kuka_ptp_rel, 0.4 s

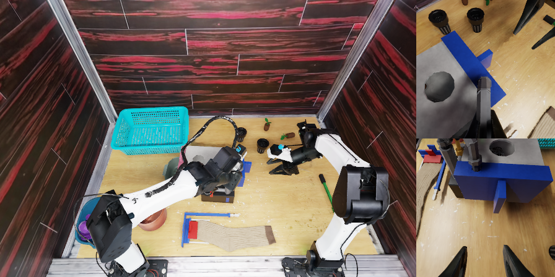R joints -3 104 81 -69 -48 -93, 332 -194 140, 0 74 -68, 100 -1 0, 40. L joints -53 93 74 -28 -7 -9, 287 -40 176, 50 -47 -73, -67 -74 2, 12. Camera -117 52 882, 63 0 -78, -1 -100 -1

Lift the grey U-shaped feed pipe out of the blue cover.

R: GRIP(40.3)
L: PTP_REL {A1 0.06, A2 3.18, A3 4.69, A4 -3.97, A5 0.54, A6 0.16}
L: GRIP(0.0)
